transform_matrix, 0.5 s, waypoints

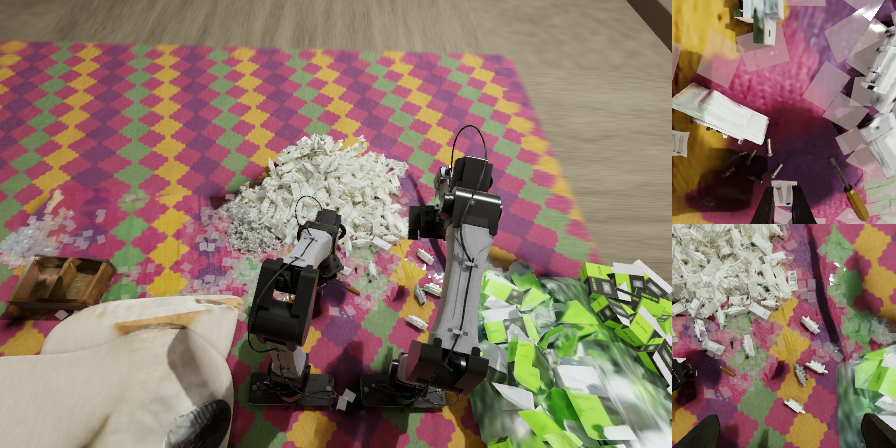R 277 -178 305, 46 0 -89, -2 -100 -1, 92. L 270 70 46, 4 -1 -100, 51 -86 3, 13. Camera -187 47 986, 57 -1 -82, 1 -100 2
right matrix: 0.889 -0.021 0.457 0.277 -0.025 -1.000 0.002 -0.178 0.457 -0.013 -0.889 0.305; gripper: 0.092
left matrix: 0.859 0.509 0.044 0.270 0.510 -0.860 -0.014 0.070 0.031 0.035 -0.999 0.046; gripper: 0.013

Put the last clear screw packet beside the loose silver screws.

right matrix: 0.888 -0.021 0.459 0.277 -0.025 -1.000 0.002 -0.178 0.459 -0.013 -0.889 0.305
left matrix: 0.965 0.263 0.019 0.253 0.263 -0.965 -0.003 0.115 0.017 0.008 -1.000 0.034; gripper: 0.008
